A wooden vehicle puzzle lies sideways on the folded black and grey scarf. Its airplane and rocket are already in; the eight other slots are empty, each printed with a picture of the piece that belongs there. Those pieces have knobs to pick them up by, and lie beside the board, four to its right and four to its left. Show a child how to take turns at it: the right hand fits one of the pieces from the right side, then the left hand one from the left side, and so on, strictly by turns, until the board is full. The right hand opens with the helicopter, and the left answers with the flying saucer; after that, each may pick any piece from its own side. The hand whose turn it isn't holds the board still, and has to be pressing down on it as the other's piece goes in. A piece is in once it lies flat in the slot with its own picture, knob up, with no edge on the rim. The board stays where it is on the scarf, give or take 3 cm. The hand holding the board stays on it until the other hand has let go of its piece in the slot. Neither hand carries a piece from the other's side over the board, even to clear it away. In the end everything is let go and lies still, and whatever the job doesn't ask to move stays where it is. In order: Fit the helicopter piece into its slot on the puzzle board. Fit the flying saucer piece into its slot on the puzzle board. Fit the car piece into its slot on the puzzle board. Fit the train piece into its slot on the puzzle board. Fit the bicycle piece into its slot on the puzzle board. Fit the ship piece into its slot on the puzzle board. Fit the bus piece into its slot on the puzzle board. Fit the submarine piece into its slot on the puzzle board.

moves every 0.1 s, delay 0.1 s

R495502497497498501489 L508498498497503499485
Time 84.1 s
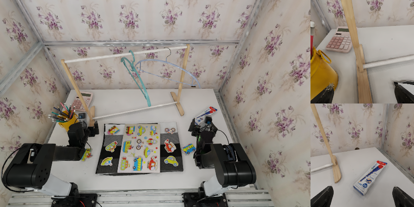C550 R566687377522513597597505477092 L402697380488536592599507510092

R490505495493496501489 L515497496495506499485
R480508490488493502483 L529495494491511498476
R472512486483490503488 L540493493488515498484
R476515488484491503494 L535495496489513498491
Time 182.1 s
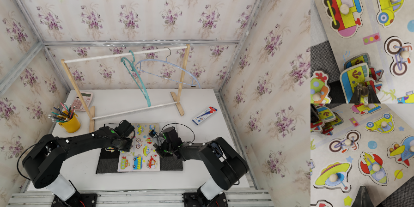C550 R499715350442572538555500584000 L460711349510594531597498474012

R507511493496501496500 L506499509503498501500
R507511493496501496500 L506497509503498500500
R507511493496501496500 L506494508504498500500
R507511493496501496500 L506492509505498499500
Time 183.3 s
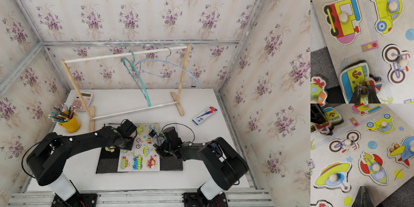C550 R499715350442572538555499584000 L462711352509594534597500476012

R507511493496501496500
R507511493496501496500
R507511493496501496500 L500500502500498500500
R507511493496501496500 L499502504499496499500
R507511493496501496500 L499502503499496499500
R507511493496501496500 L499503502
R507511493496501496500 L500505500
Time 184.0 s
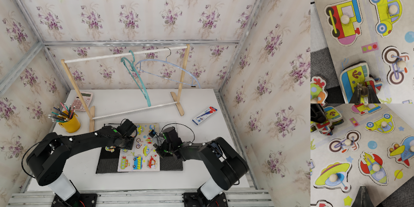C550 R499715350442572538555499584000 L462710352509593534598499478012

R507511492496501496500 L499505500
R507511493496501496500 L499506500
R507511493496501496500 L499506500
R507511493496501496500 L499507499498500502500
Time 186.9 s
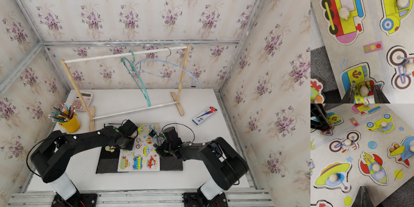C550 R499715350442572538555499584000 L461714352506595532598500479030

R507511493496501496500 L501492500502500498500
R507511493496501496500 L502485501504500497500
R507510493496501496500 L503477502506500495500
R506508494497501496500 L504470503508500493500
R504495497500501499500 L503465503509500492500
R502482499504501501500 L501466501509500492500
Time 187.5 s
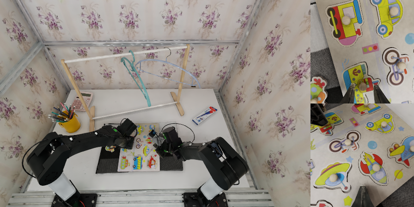C550 R499715350442572538555499584000 L462708353511593536598497479030

R502467499508501504500 L499476502506503495493
R500454500512501507500 L497485503503505498493
R503449505512496507514 L495494507500509501488
R506448510510493505508 L495496512499513503492
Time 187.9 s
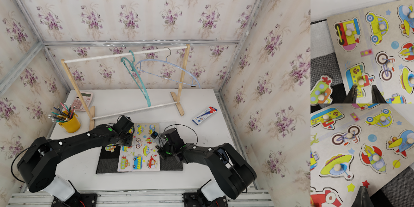C550 R503712347445573540556498583001 L462702354515591540597494477022

R518456510506486501508 L496499517499516503489
R524458510504481498500 L497504519499518503492
R518462506504481499500 L498506513499515503500
R519468500504478499507 L500508510500515502492
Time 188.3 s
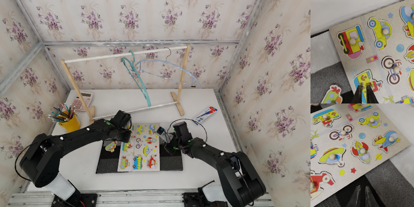C550 R513705350446576536551496586010 L459703360517592536594496467008

R522475497504477498507 L502506510501514501493
R529477500505477498500 L502507513501514501500
R531482503505477497506 L502507514502512501500
R531488501505476497506 L503506513502511500500
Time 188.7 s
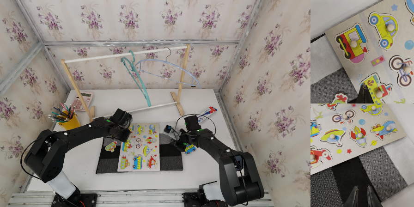C550 R526703350447582523536497593019 L458707363517593531589499455000

R531491501506476497500 L504506511502511500500
R518488502507481499500 L505502509503508499500
R517491504508481499506 L505500508503506499500
R517494506509482499506 L505497506503504498500
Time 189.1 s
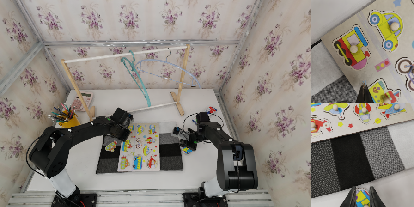C550 R536705348449585513522499598023 L457709364518594530586499449000

R521497509508483498500 L505497505503502498500
R520497510509485498500 L504497505502502498500
R511492511509488498500 L504497504502501498500
R509493512509490498500 L503498503
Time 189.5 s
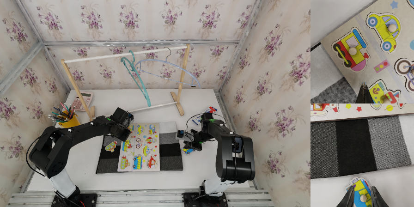C550 R543709348450586505508499600027 L458709365519593530585499448000

R508494512509492498500 L502498503
R509496513508494499500 L501499502
R508496513508495499500
R507495514508496499500
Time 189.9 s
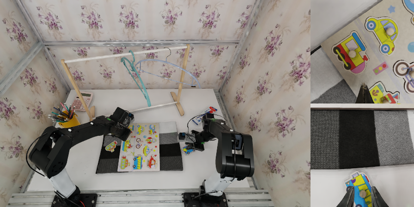C550 R546711347451587503501497600027 L459709366521593531585499447000

R506494514508496499500
R507494515508496499500
R507495515508496499500
R505493516508497499500
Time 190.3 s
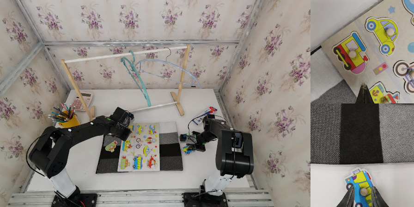C550 R548713347452588501497497600027 L459709366521593531585499447000

R503490516508498499500
R502488517508499500500
R501488517508500500500
R501488517508500500500
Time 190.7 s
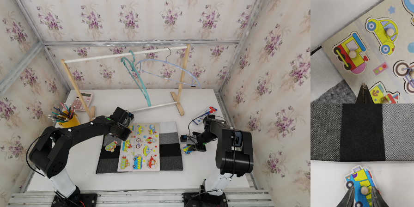C550 R549714347453588500495497600027 L459708366521593531585499447000

R501488516507500500500
R500489515507500500500
R500492510506500501500
R499495505504500501500
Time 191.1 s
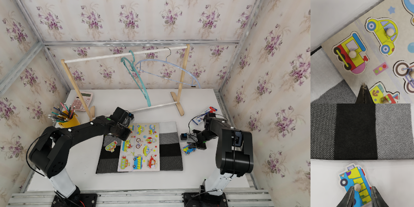C550 R549713350453588504495493600027 L459708366521593531585499447000

R499495503
R498496501
R498498500
R498499500
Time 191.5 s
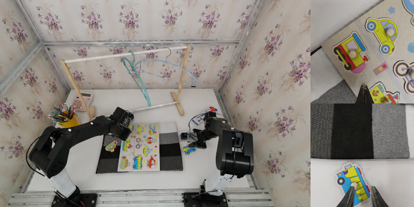C550 R550711351454588506495490599027 L459708366521593531585499447000

hold
hold
hold
hold
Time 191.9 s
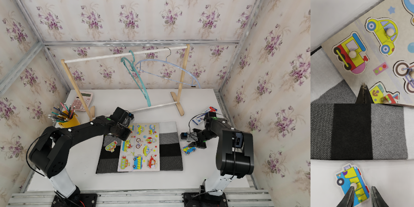C550 R549711351453588507495490599027 L459708366521593531585499447000

R502506494496501500500 L502504499499500501500
R503512489494501501500 L503508498497500502500
R503517487491501501500 L503510498497500502500
R500522485489500502500 L502511497497501502500
R498520487489499501500 L501508496497501502500
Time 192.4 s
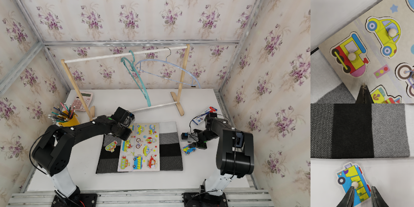C550 R550713350452588505496492600027 L459710366520593530585499447000

R498515488491499501500 L501507497
R499510490494499501500 L502505497
R499509491494500500500 L502504497
R499509491494500500500 L502504497
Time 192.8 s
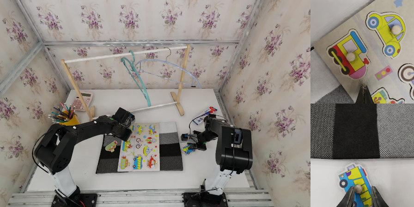C550 R550715349452588501496496600027 L459712366519594528585499447000

R499509491494500501500 L502504497499500501500
R499510491494500501500 L502505496
R499510491494500501500 L501505496
R499509491494500500500 L500506496
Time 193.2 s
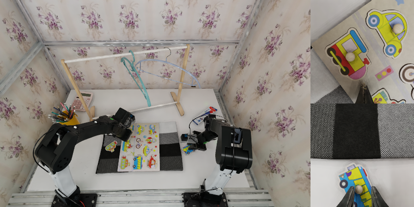C550 R550716349452587501496497600027 L459713366518594527585499447000

R499509491494500500500 L500508495
R499508491494500500479 L499510493
R499508491494500500479 L498513491
R499507492495500500490 L496515489
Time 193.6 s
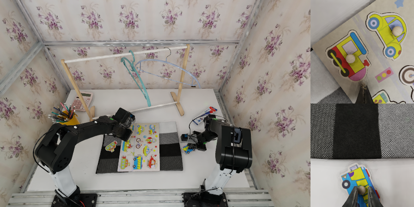C550 R550716349451587500496497600014 L459713366519594528585499447000

R499506493496500500495 L496515489
R500502493498500500495 L496514489
R500498494499500499500 L496513489497501502500
R500483494502500499490 L496512488497501502500
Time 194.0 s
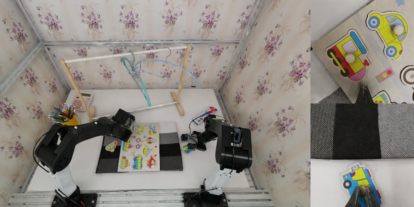C550 R550716349451587500496498600012 L459714366519594529585499447000

R500468494504500498490 L496512488497501502500
R501464495505500498490 L497512488497500502500
R497469497504504498490 L496512488497500502500
R494478499502508499490 L496512488497500502500
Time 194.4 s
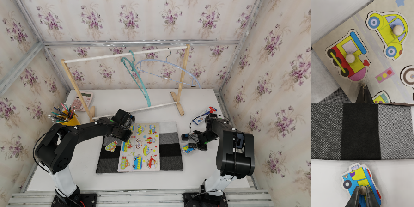C550 R549710347451587502496495600011 L459714367520593530585499447000

R487483499500516499490 L495512489496500503500
R480485497499522499490 L495511489496500503500
R473486496500527499490 L495511489496500503500
R472486500501530499490 L495511489496500503500
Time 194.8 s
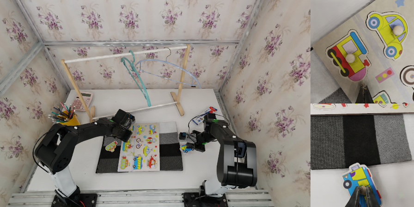C550 R544706344452588507508497600011 L459714367520593530585499447000

R472487503501533499490 L495511489496500503500
R473488506501535499490 L494511489496500503500
R473490507502536499490 L494511489496500503500
R473490509503537500490 L495511489496500503500
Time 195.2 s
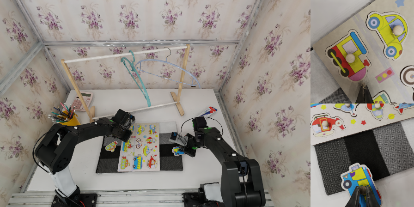C550 R533704339456589514531500595011 L459714367520593530585499447000

R474490510504538500490 L495511488496500503500
R474489512505539501490 L495511488496500503500
R473489513505539501490 L494511489496500503500
R473488513506540502490 L494511489496500503500
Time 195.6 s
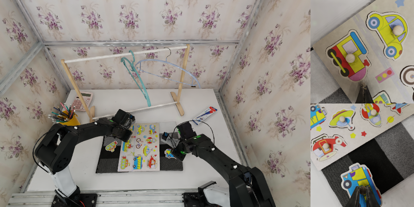C550 R521704335466591523558501581011 L459714367520593530585499447000

R473488514507540503490 L494511489496500503500
R472487515508540504490 L494511489496500503500
R470486517509540504490 L494511489496500503500
R466482519511540506490 L494511489496500503500
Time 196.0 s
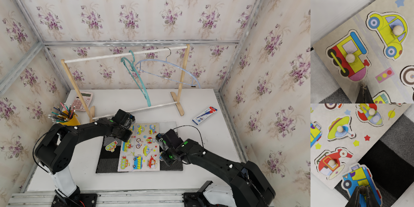C550 R514706331477593528576500565011 L459714367520593530585499447000

R464481519512540507490 L494511489496500503500
R465482516512540507490 L494511489496500503500
R466485514511539507490 L494511489496500503500
R467486511510539507490 L494511489496500503500
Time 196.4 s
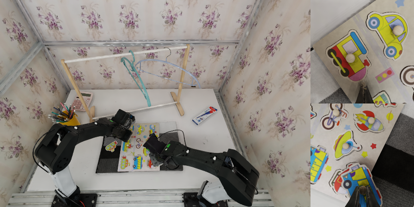C550 R501706331490593536593496536011 L459714367520593531585499447000

R467488510510538506490 L494511488496500503500
R468489508510538506490 L494511488496500503500
R468491506510537506490 L494511488496500503500
R471493505510536505490 L494511488495500503500
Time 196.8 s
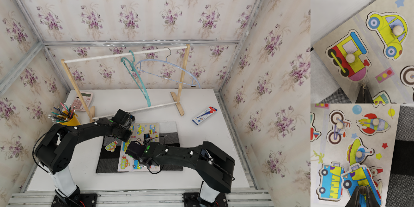C550 R491707330500592539600496509011 L459714367520593531585499447000

R481491506510527504490 L494511488495500503500
R485492507510525504490 L494511488495500503500
R487492506509524503490 L494511488495500503500
R484493506509522503490 L494511488495500503500
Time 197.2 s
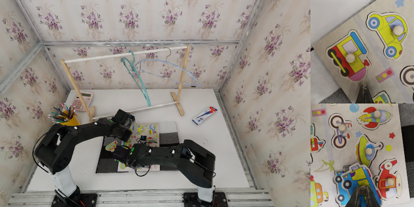C550 R483709329509591540599497483011 L459714367520593531585499447000

R487492506509516503490 L494511488495500503500
R492492506509514502490 L494511488495500503500
R493492507508512502490 L494511488495500503500
R490493508508512502490 L494511488495500503500
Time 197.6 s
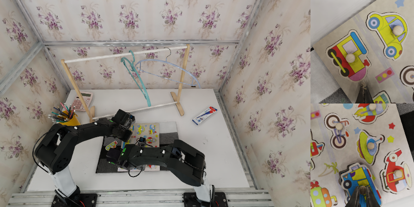C550 R480710329515591539595498468011 L459714367520593531585499447000

R491494507508509501490 L494511488495500503500
R493495507508507500490 L494511488495500503500
R496497508508504499490 L495511488495500503500
R497498509507502499490 L495511488495500503500
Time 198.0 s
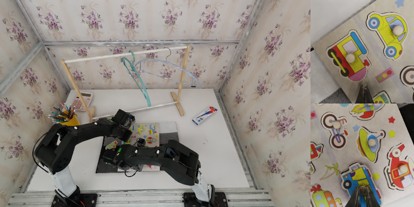C550 R478712328519591538592498460011 L459714367520593531585499447000

R497495509507501500490 L494511488495500503500
R496493509507501500490 L494511488495500503500
R497493509507501500490 L494511488495500503500
R496493509507501500490 L494511488495500503500
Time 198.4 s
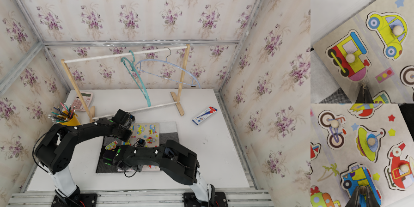C550 R478713328520591538591497460011 L459714367520593531585499447000

R497493509507501500490 L494511488495500503500
R497493509507501500490 L494511488495500503500
R497493508507500500490 L495511488495500503500
R497494506505500501490 L494511488495500503500
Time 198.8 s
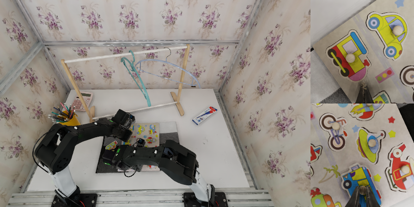C550 R477713329520589540591497459011 L459714367520593531585499447000

R498495506504500501490 L494511488495500503500
R499496504 L494511489496500503500
R498498502 L495510489496500503500
R498499500 L494510489496500503500
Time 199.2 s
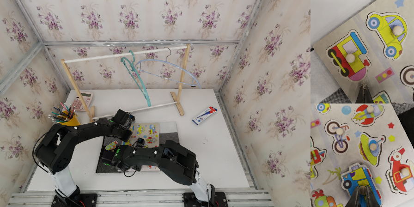C550 R478712330521588543591498459011 L459715367521593531585499447000

R498499500 L494510489496500503500
R498499500 L494510489496500503500
L494510489496500503500
R499499499 L494510489495500503500
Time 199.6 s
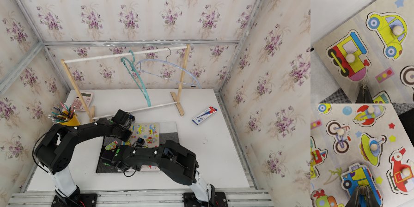C550 R477711331521588544591499459011 L459715367521593531585499447000

R499499498 L494510489495500503500
L494510489495500503500
L494510489495500503500
R500499496500501501490 L494510489495500503500
R500500493 L494510489495500503500
R500500492500502502490 L495510489495500503500
R501501493 L495510489495500503500
R502501494 L495510489495500503500
